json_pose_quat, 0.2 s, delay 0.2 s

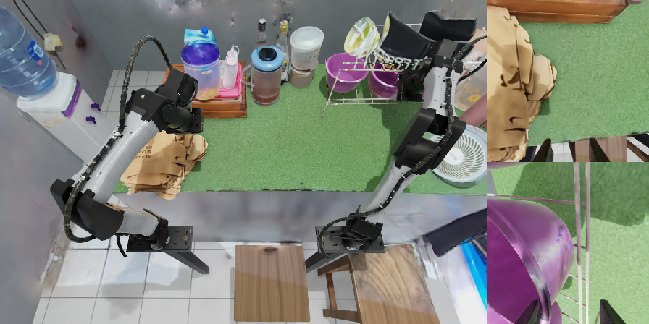R 471 -505 174, 50 -2 -87, -86 5 -50, 48. L 282 179 245, 44 -13 -89, -2 -99 13, 31. Camera -187 14 901, 47 2 -88, 1 -100 -2
{"right": {"position": [0.471, -0.505, 0.174], "rotation": [0.180, -0.663, 0.703, -0.185], "gripper": 0.048}, "left": {"position": [0.282, 0.179, 0.245], "rotation": [0.067, 0.972, 0.005, 0.227], "gripper": 0.031}}

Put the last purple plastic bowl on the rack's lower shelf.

{"right": {"position": [0.491, -0.508, 0.177], "rotation": [0.272, -0.619, 0.678, -0.288], "gripper": 0.039}, "left": {"position": [0.281, 0.179, 0.245], "rotation": [0.068, 0.972, 0.004, 0.226], "gripper": 0.030}}
